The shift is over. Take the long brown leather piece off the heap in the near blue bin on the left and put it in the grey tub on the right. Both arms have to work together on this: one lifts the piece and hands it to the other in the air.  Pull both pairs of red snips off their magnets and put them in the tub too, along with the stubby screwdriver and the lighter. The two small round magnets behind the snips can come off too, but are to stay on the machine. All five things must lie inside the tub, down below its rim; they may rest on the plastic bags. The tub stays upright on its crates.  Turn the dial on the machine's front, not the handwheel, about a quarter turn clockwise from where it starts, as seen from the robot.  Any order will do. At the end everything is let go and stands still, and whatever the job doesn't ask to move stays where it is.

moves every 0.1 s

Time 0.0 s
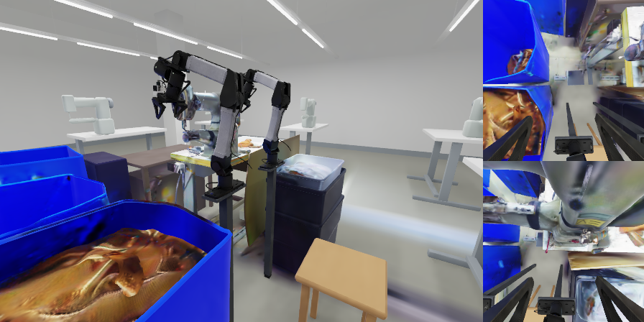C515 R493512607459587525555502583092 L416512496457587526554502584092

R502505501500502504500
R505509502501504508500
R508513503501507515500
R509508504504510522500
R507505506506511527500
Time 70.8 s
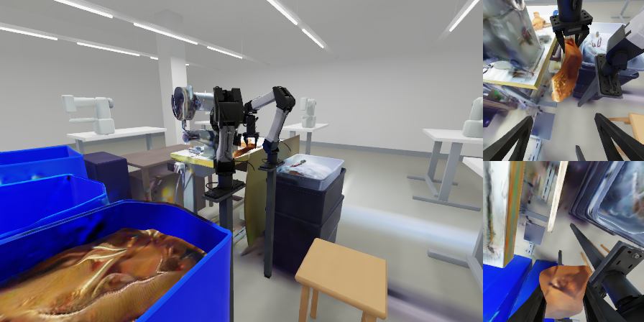C515 R518567592503600500597497476047 L489550541528554579593504464091

R524495522499497502490 L493498494507488496500
R524496521498496502490 L492496495507488496500
R525496523499496502490 L492497494507487495500
R530495529499498503490 L493496492508487495500
R521495524499496503490 L495498494507489496500
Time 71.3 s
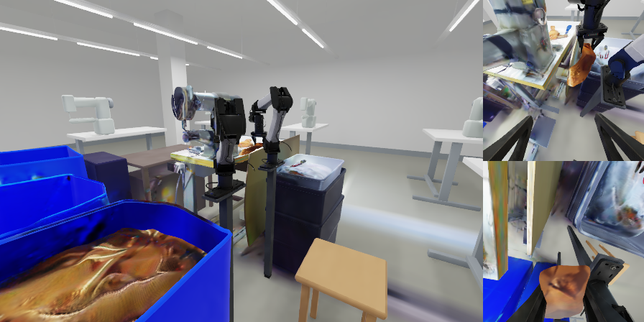C515 R532566600503600498596496472047 L486545537519544588597503477091

R521496526499495504490 L496499497505491496500
R524497527500495505490 L495502498504492496500
R531498531500497505490 L495502497504492497500
R522498528501496505490 L496504498503493497500
R523500529502495505490 L498503499503495498500
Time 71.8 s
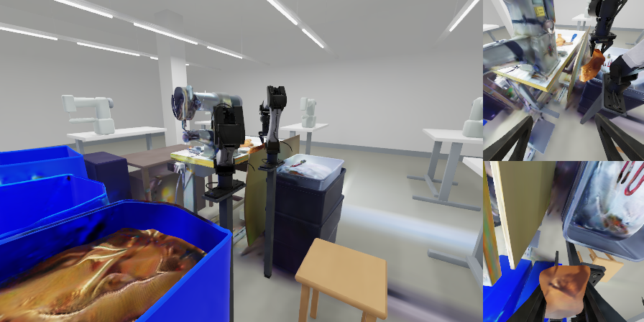C515 R544567605502600493596496471047 L485542536514537592599501484091

R527501530503495505490 L498505501501496499500
R535503533503497505490 L498508502500497499500
R527502531504496504490 L499508501
R528503529505495504490 L499507501
R532505528504495504490 L499505501
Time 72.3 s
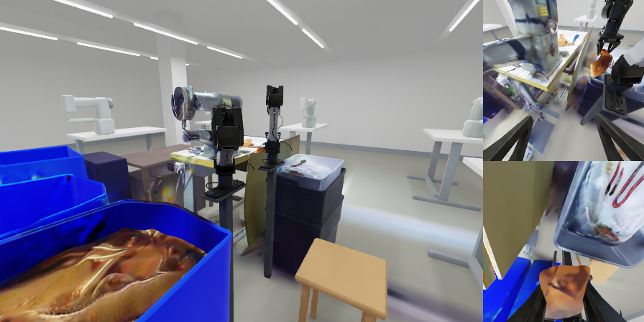C515 R556569610500600491596498471047 L485544535512537592599500487091

R540507529504497504490
R532506528504497503490
R533506527504496503490
R536506527504496503490
R544508528503498503490
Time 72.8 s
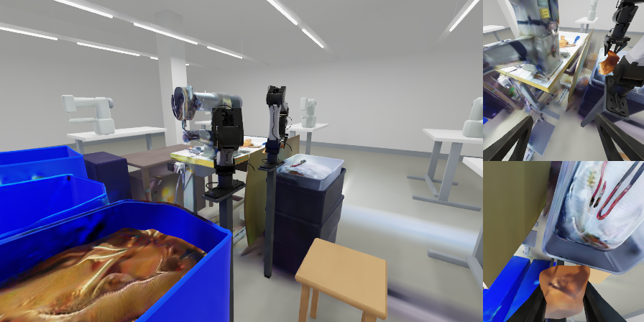C515 R570572615497599489596500471047 L485543536511536593599501488091

R536507525504498502490
R536507524504497502490
R539508523503497502490
R546510525502498502490
R538510521502498502490
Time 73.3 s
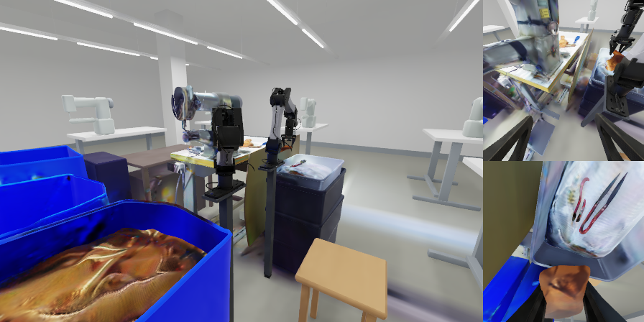C515 R584575621495599488596502471047 L485543536511536593599501488091

R537510519502498502490
R540510519502498502490
R547511520501499502490
R538511515
R536511511499498503490
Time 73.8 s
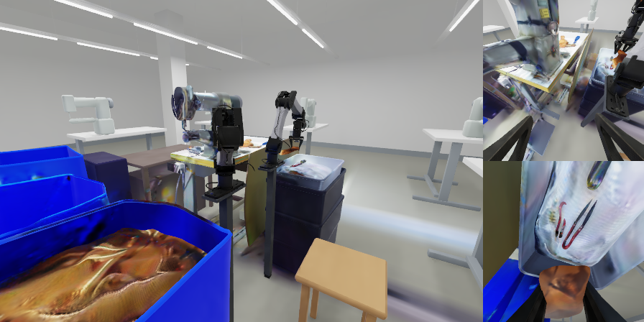C515 R598578627494599490596503471047 L485543536511536593599500488091

R536512510498498504490
R544513512497499503490
R536513507497499503490
R533516505497499504490
R532519504496499504490
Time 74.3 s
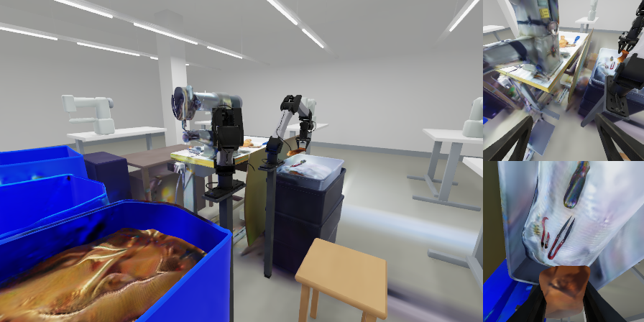C515 R612581633494599489596503471047 L485543536511536593599500488091

R539523507496499504490
R529521502496499504490
R524527499497499504490
R521532498497499504490
R524537501497500504490
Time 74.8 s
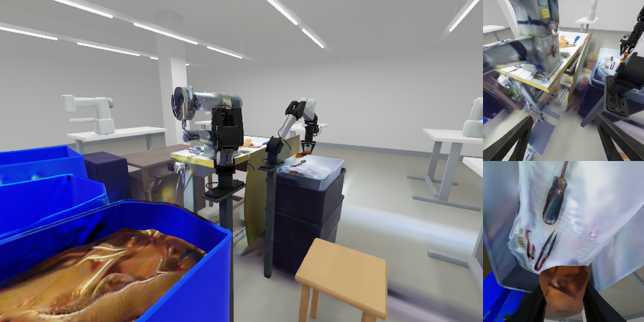C515 R623589636492599487596504471047 L485543536511536593599500488091

R523545501498500503490
R520549500498500503490
R517545500
R518548503
R516548503
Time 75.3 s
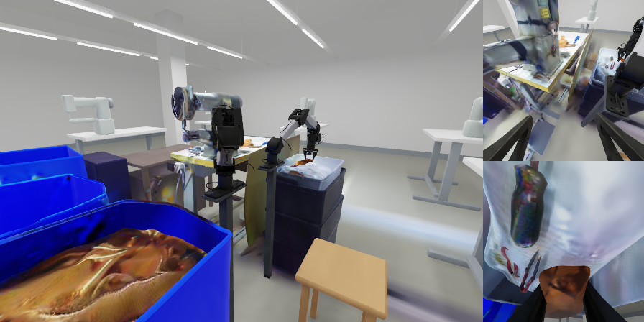C515 R627604637489598484596506471047 L485543536511536593599500488091

R514539502
R512538501
R511536500
R510537499
R509537498
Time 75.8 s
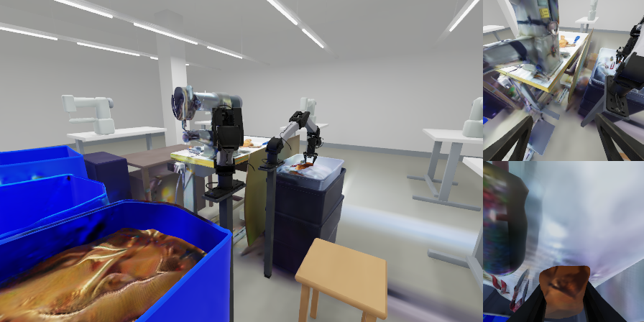C515 R628610637490598484596506471047 L485544536511536593599500488091

R509541498
R508544497
R508546497
R508546497
R508546497
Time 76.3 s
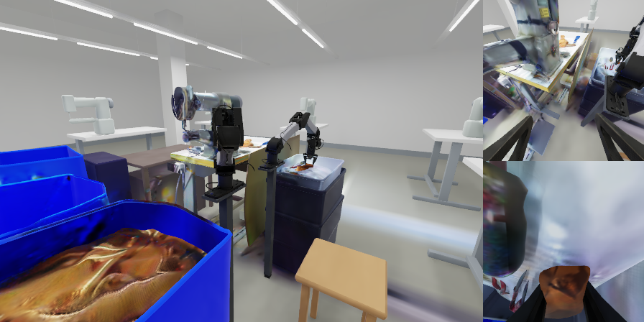C515 R628613637489598484596506472047 L485544536511536592599500488091

R508546497
R508545497
R507545497
R507545497
R507545497
R507545497
R508545497
R508545497
R507545497
R507545497
R507544497501501500522
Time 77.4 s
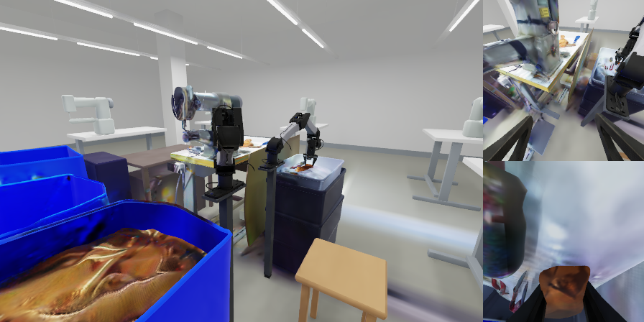C515 R628614637489598484596506472047 L485544536511536592599500488091

R507545497501501500522
R507545497501501500520
R504545496
R503545496
R503544496
R503544496
R502528497
R501512497
R499489498
R499466500
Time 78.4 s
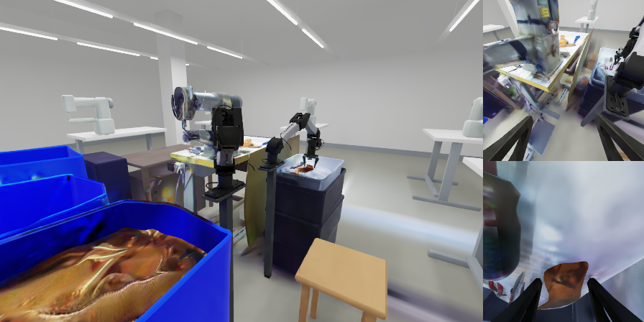C515 R629613637490598484596505472067 L485544536511536592599500488091

R488447504505497502500
R479431508509495503500
R470435514513491503500
R462451519516488505500
R459471518515487507500
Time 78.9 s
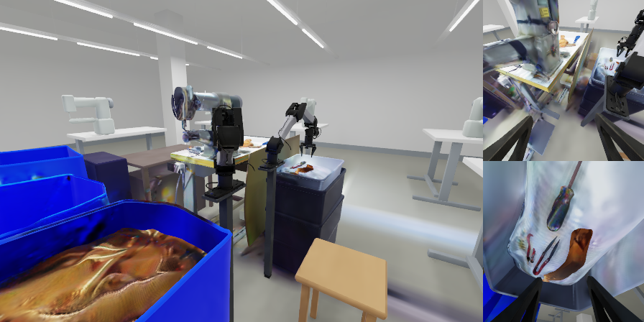C515 R620592638490599491598508480067 L485544536511536592599500488091

R461482520516487508500
R465481524519487507500
R470477526521488505500
R469472529522487504500
R468470530523487504500
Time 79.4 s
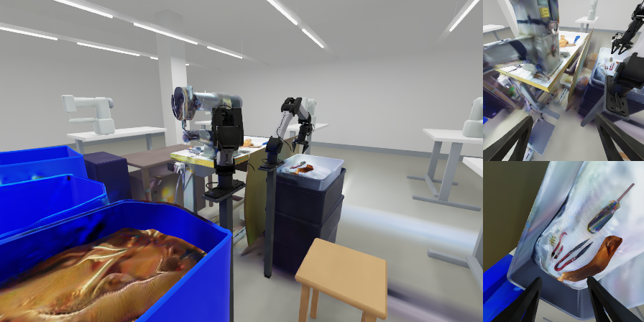C515 R605586642483598502598517496067 L485544536511536592599500488091

R468473529522487504500
R466474528522487505500
R465474529523486505500
R467475528522487505500
R466474529523486506500
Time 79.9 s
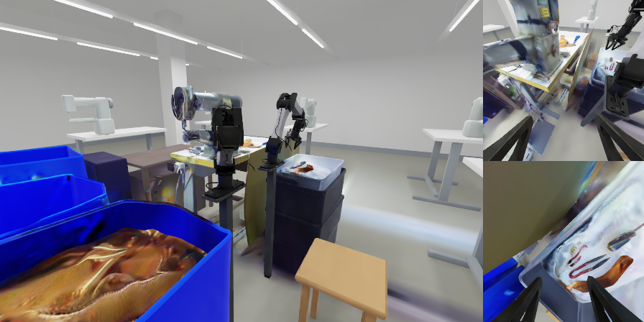C515 R591578647476596516597521514067 L485544536511536592599500488091

R464473529524486506500
R467476527522487506500
R464475527523486506491
R462475529524486506491
R465477526522487506495
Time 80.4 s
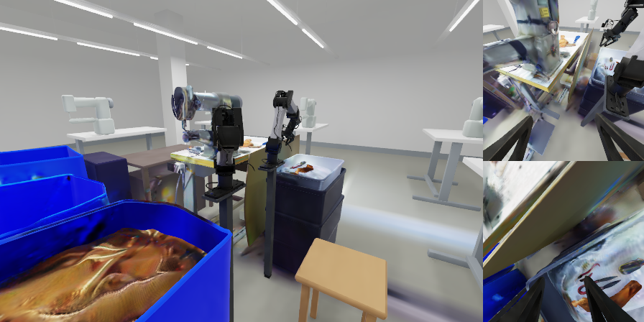C515 R577572651467591527592523533059 L485544536511536592599500488091

R463476527524486506492
R462476528525485507492
R467479525523487506500
R464477526524486506492
R462476527526486507492
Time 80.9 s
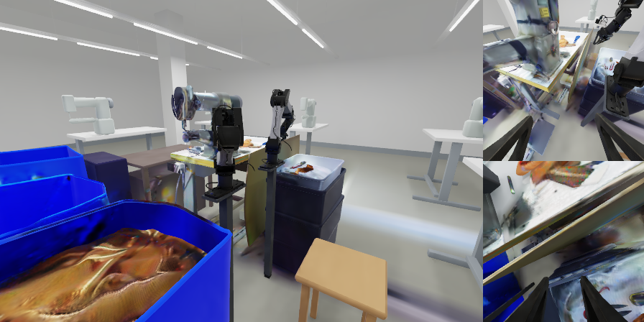C515 R563568655458583536584522549046 L485544536511536592599500488091

R465476525524487507495
R463477527524487507490
R461478528524487506490
R456479527524486506495
R454481528522488506500
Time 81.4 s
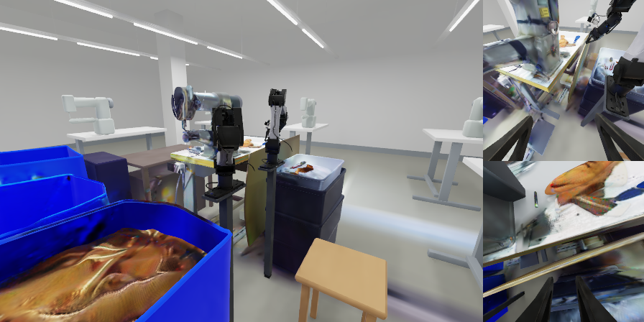C515 R547567660448575541574516565034 L485544536511536592599500488091

R455483529521490507500
R455485529519493507500
R466485526517495507500
R467487526515497506500
R466490527514498506500
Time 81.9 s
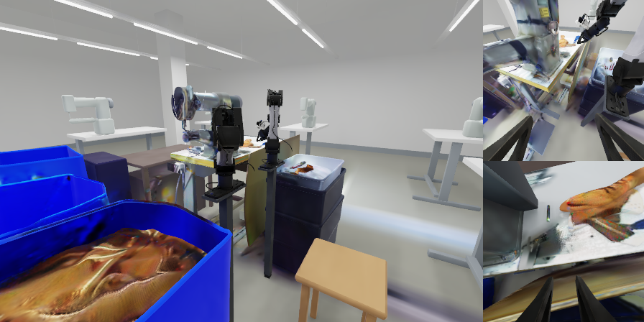C515 R532567665442569544568510573034 L485544536511536592599500488091

R459495527512497506500
R467497524510498505500
R470503526509500505500
R469510526507501504500
R462515526506500504500
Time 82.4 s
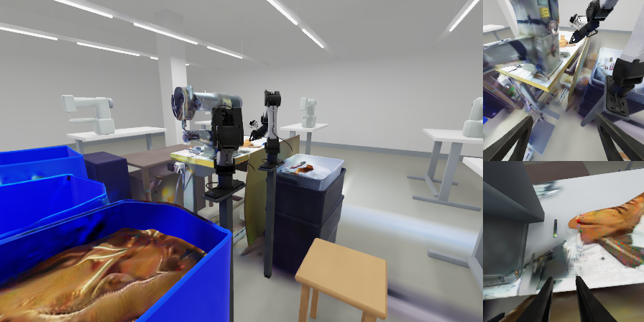C515 R518568670439564546564507576034 L485544536511537592599500488091

R469511523506500504500
R470508525507500504500
R473506526508501504500
R470506527508501504500
R471503526508500504500
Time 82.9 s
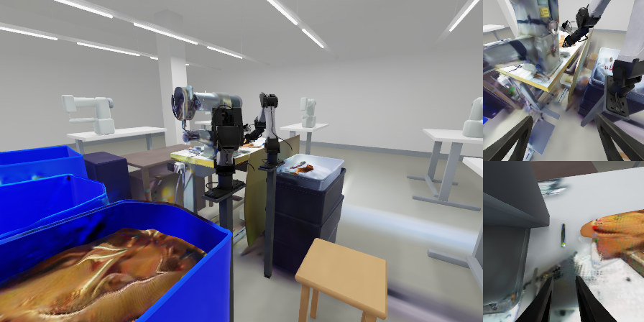C515 R505575672437564544562508578034 L485544536511537592599500488091

R479497527509501504500
R483493528510501504500
R485490528510501504500
R485491527509500504500
R485492525509500504500
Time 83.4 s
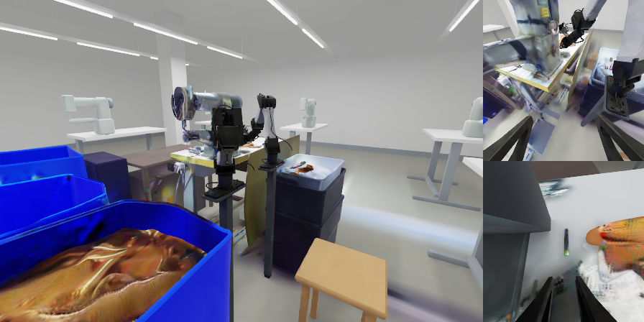C515 R500577674437564545562506578034 L485544536511537592599500488091

R486493524508500504500
R487494522508500504500
R486493523508500504500
R488492522508500504500
R490491522508500504500
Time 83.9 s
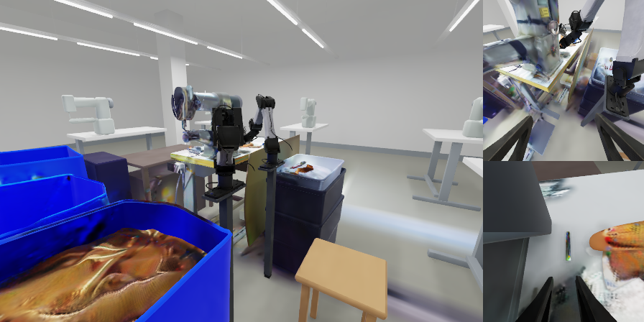C515 R497578675437564545562506578034 L485544536511537592599500488091

R493491521508500505500
R494491521508500504500
R494491520508500504500
R494491519508500504500
R495491516507500504500
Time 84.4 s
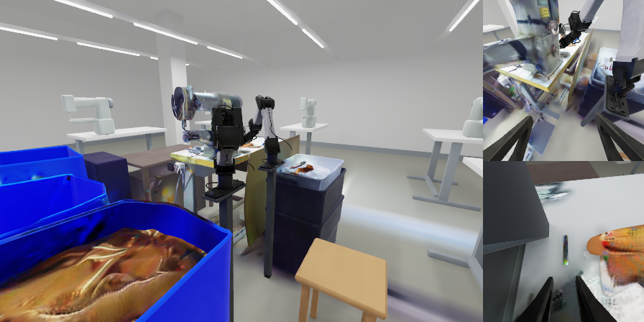C515 R496578678437562547563505578034 L485544536511537592599500488091

R496491512506500503500
R497492508504499503500
R497494504503499502500
R498497501
hold
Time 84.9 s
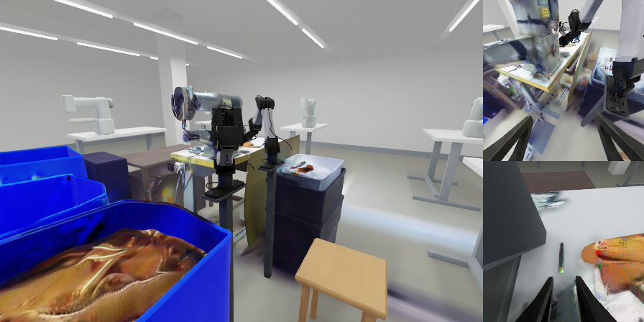C515 R495575681436558550563502578034 L485544536511537592599500488091

R500502498
R500502498
R501502498
R501502499
R501502499
R501502499
R501502499
R501502499
R501502499
R501502499
R501502499
R501502499
R500502499
R500502499
R491511503
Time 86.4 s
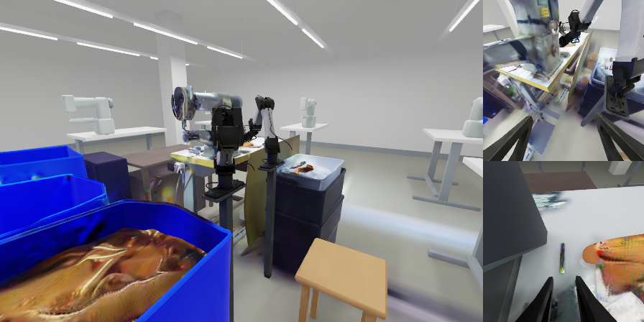C515 R495576680435558550562503578034 L485544536511537592599500488091

R484519507499502500500
R483518508
R482512513502503500500
R485502519505503500500
R487499523507503500500
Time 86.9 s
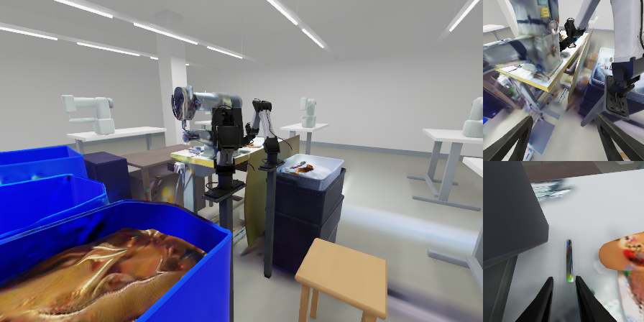C515 R489585681435560546562507578034 L485544536511537592599500488091

R489499519506503500500
R491500514505503500500
R492499513505503500500
R492498514505502500500
R492497514505502500500
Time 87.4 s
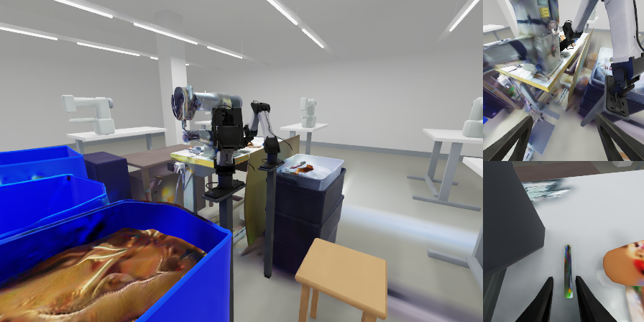C515 R487588684435559548562505578034 L485544536511537592599500488091

R492499513504502500500
R492501512503502500500
R494501510503502500500
R496501507502502499500
R498501504502502499500
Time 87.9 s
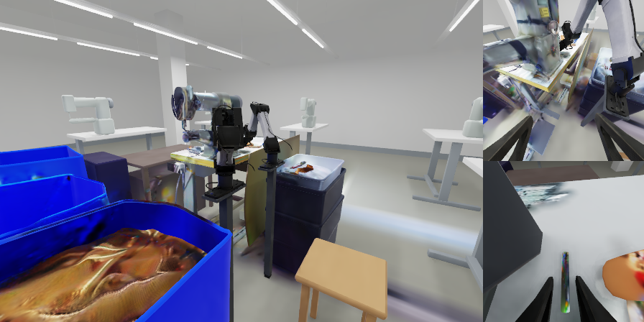C515 R485588686435558549562505578034 L485544536511537592599500488091

R498501504501502499500
R498501504501502499500
R498501504501502499500
R498501503
R499501502
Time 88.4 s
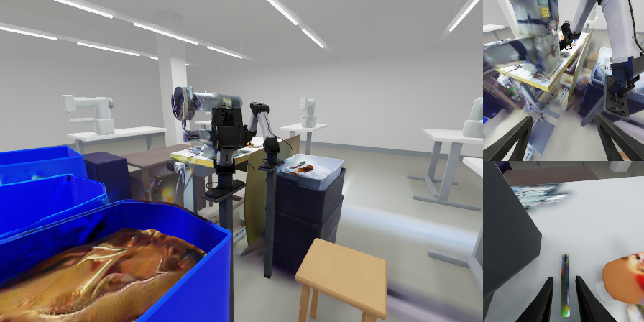C515 R484588687435558550563504577034 L485544536511537592599500488091

hold
hold
hold
hold
R500501500500500499466
R500501500500500499466
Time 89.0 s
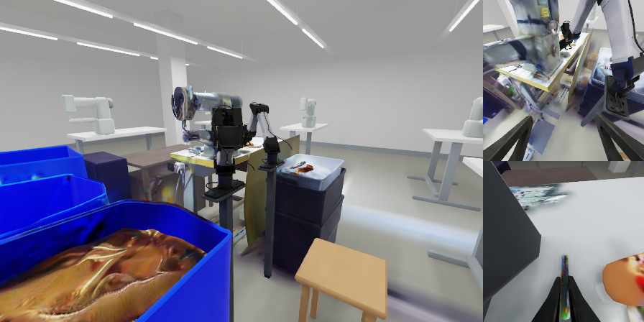C515 R484588687436558551564503577012 L485544536511537592599500488091

R501501500500500499488
R502501499500500500490
R501501499500500500490
R501501499500500500490
R511490493
R520479487
R533464477
R544449469
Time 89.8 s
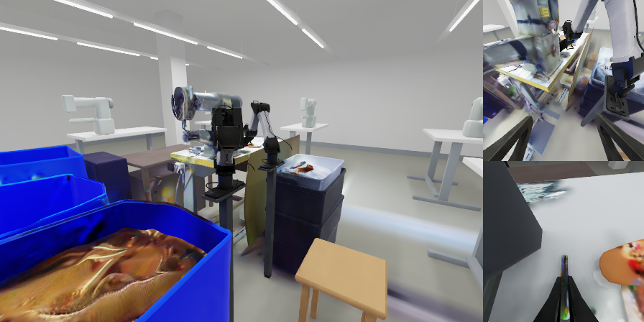C515 R489587683438560550565504576011 L485544536511537592599500488091

R546443473501501501490
R540443478504501502490
R535453477504500502490
R524469478
R527476478501500502490
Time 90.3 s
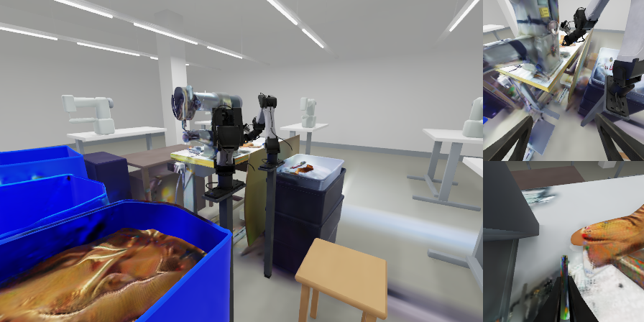C515 R506574677442560555570503571011 L485544536511537592599500488091

R531476479501503502490
R538473477502505502490
R529471483503504502490
R529471484504504502490
R530475482504504502490
